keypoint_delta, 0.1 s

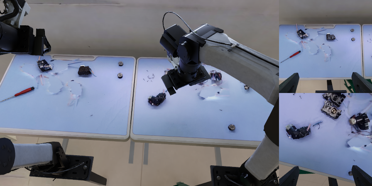R 127 595 348, 4 99 10, 92 -8 38, 92. L -322 415 379, 5 88 47, 100 -2 -7, 92. Camera 727, -4 88 48, 100 4 0

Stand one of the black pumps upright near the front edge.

R471512510502498484495502499
